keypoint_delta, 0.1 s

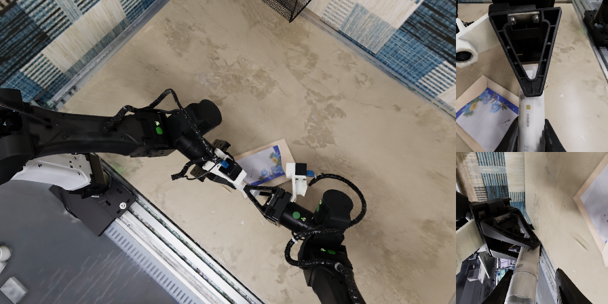R 57 670 57, -82 26 50, 21 97 -15, 46. L 19 676 85, 69 52 -50, -60 1 -80, 24. Camera 771, 1 98 22, 100 -1 0

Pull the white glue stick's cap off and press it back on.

R516496489504511504503502502 L492509502512512529482514491
